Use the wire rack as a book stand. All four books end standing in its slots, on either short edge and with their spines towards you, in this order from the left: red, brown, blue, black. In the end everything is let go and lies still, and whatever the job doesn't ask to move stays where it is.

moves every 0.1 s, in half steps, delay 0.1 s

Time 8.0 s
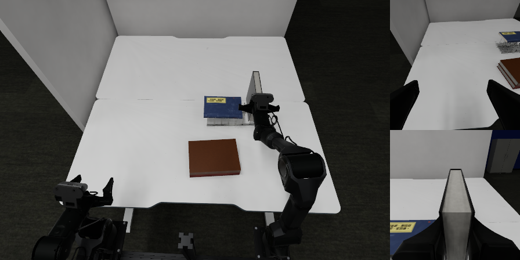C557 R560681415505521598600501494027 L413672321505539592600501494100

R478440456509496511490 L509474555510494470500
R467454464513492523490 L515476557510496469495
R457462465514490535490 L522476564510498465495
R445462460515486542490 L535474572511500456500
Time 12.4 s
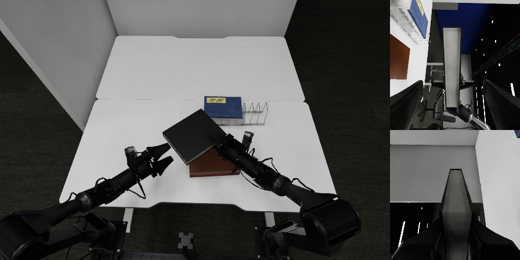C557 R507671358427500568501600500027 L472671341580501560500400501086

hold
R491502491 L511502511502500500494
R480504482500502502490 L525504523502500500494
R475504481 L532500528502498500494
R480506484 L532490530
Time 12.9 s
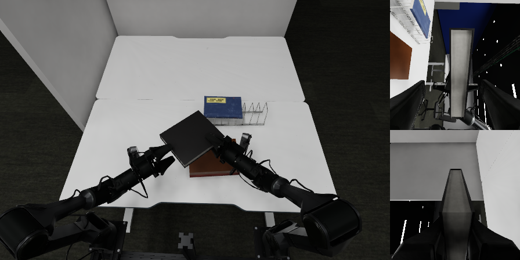C557 R503671355426499567499600500027 L475674343580502559501400502079

R487504492 L523488525
R491506495500506498490 L517488520
R498508500498506496490 L511488511504500498460
R502508504 L507488507504500498460
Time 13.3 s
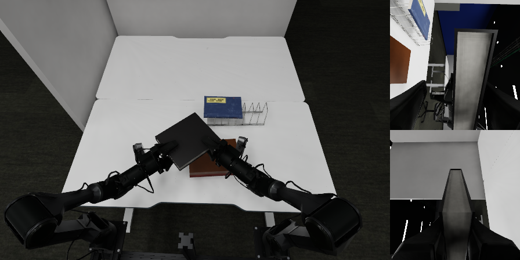C557 R501670353427498568498600501027 L478674346580502560501400502063

R505508505 L504488503504500498460
R502504504 L504490503504500498460
R502500504 L502494504502500500469
R502498504 L502496504502500502474
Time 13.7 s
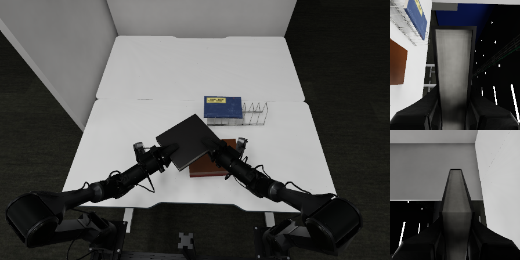C557 R501672353427500569500600500027 L479673347580500560499400501027

R500498504 L502496504502500500474
R500498504 L502496504500500500474
R500498504500500500526 L500498502
R500498502500500500526
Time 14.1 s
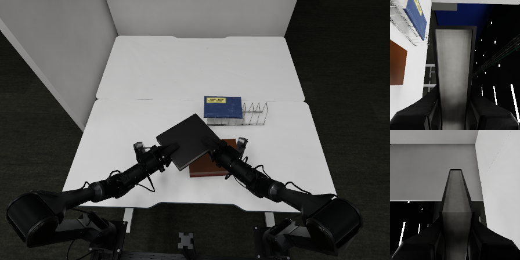C557 R501672353428500569500600500031 L479672347580500560499400501027

R500500502500500500521
R500508500 L500492500
R500508500 L500490500
R500508498 L500490500
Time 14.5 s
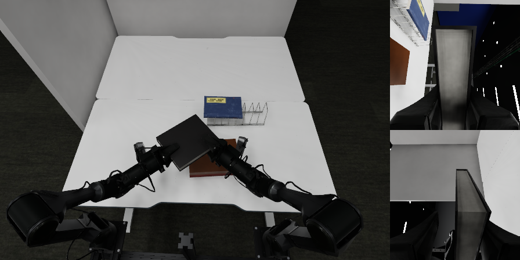C557 R501670353428499569499600501052 L479674347580502560501400502027

R500508498 L500490498
R514508480500498498519 L500492498
R524508465500498498519 L500494500
R529506458500500498509 L500494500
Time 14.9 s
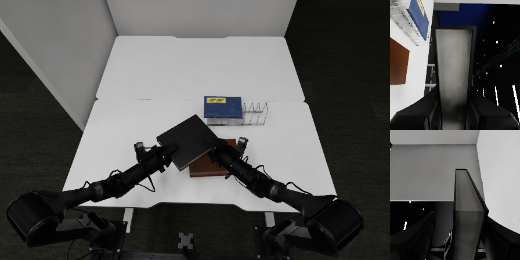C557 R503671351428499569499600501070 L479673347580502560501400502027

R522504469 L500494498
R521506475498500498507 L500494498
R519510477498500498507 L500494498
R519514477 L500496500
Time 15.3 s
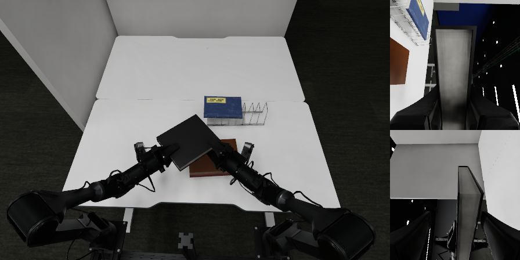C557 R506669346427497569498600502077 L479673347580501560500400502027

R516514480 L500496500
R514510484
R511510489
R513512488495502495500
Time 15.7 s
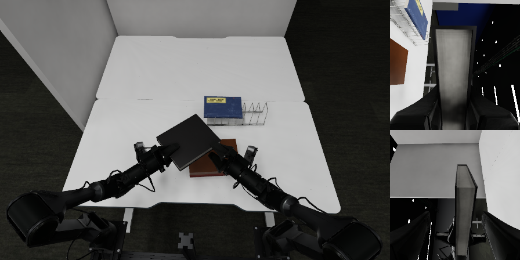C557 R508669343427496568497600502077 L479673347580501560500400501027

R512514486495502495500
R513516488495502495500
R509516491 L500500500522500517490
R505514495 L500500500547498535490
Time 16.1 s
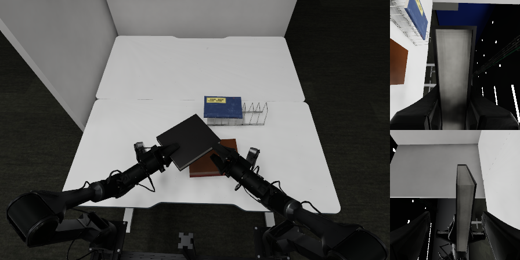C557 R509669342428497569498600502077 L479673347580501560501400500027

R504514498 L500500500578498559490
R504514500 L500500500598498575490
R504514500 L500500500609498583490
R504512500 L502500498613498587490
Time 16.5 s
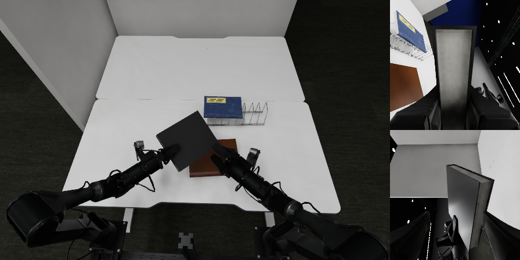C557 R509670342428498569498600501077 L479672347580500560534418454027

R502510500 L502502498613496587490
R502508500 L500504500614496589490
R502504500 L500506500614496589490
L500508502612496589490
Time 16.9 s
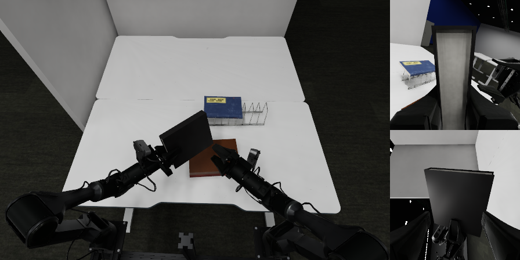C557 R510671341428500569500600500077 L479671347580499560559485421027

L500510502612496589490
L500510502612494589490
L498510500612494589490
L498510502612494589490
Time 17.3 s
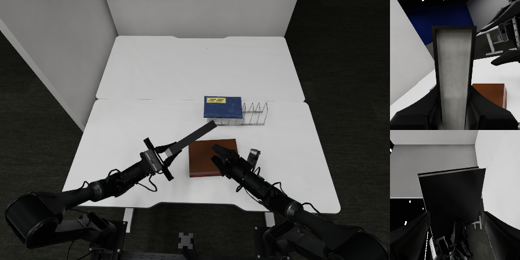C557 R510671341428500569500600500077 L479671347580499559547562438027

L498510502601494582490
L498510502592494575490
L498508502574496559490
L498508502558496549490
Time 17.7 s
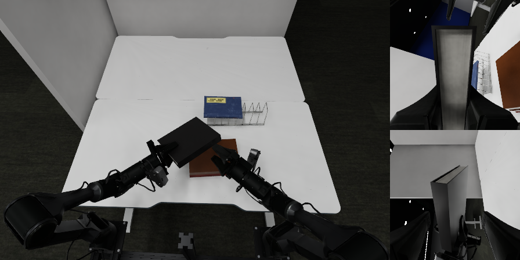C557 R510671341428500569500600500077 L479671347581499559512598485027

L498508502534496530490
L498508502514498516490
L498508502501498506490
L498508502
